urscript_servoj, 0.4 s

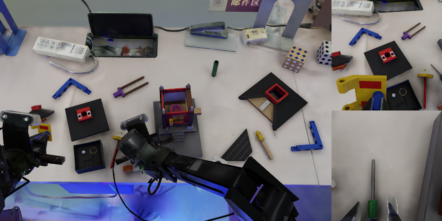R joints 56 124 81 -11 23 23, 358 78 19, 62 21 -75, 37 -93 5, 25. L joints 2 46 47 -34 9 7, 287 285 225, 81 -14 -57, -16 -99 1, 10. Camera 0 -2 862, 48 1 -88, -1 -100 -1
servoj([0.9692, 2.1658, 1.4089, -0.1856, 0.4064, 0.4051]) # right
rq_move(183) # right
servoj([0.0357, 0.8095, 0.8139, -0.5899, 0.1605, 0.1218]) # left
rq_move(225) # left

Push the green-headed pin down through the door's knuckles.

servoj([0.9688, 2.1721, 1.4091, -0.1762, 0.3969, 0.3999]) # right
rq_move(255) # right
rq_move(255) # left
